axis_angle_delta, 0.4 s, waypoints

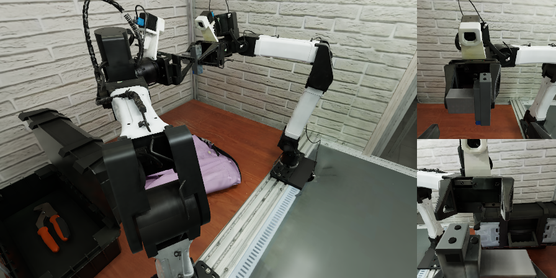R 285 -72 435, 0 100 -4, 100 0 -4, 60. L 265 4 453, -2 -100 5, -100 2 4, 79. Camera -159 406 606, 51 -63 -58, -78 -63 0

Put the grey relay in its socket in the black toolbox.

right position: -0.4 -0.1 0.4; rotation: 0.10 -0.98 -0.15 1.4; gripper: 1.9
left position: -0.1 0.3 0.9; rotation: -0.28 -0.69 0.67 1.9; gripper: 8.0
